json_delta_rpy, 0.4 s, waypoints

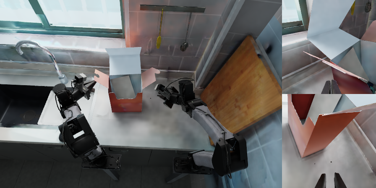R 328 -54 199, 51 67 -54, 86 -40 31, 14. L 358 313 245, 78 -62 -6, -62 -78 -4, 3. Camera -171 42 967, 54 1 -84, 5 -100 2

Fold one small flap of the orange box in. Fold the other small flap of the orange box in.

{"right": {"position": {"x": 55.8, "y": 22.3, "z": 46.2}, "rotation": {"roll": 27.0, "pitch": -3.6, "yaw": 4.9}, "grip": 0.14}, "left": {"position": {"x": 0.5, "y": 0.1, "z": -0.6}}}
